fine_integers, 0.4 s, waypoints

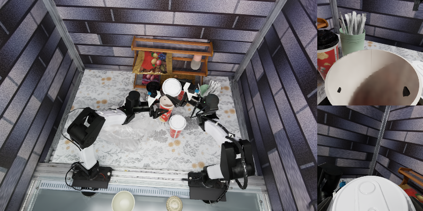R 342 -89 353, 39 90 20, 87 -43 25, 90. L 343 -56 192, 23 -96 -15, -96 -25 12, 78. Camera -161 -34 1002, 53 1 -85, 6 -100 2
34241,-8927,35278,-12529,-10735,-18122,8990,34315,-5605,19196,15508,-10691,12115,7819

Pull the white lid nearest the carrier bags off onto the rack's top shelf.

34238,-9187,35470,-12675,-10528,-18151,8740,34579,-5569,18044,15714,-10683,11873,7538
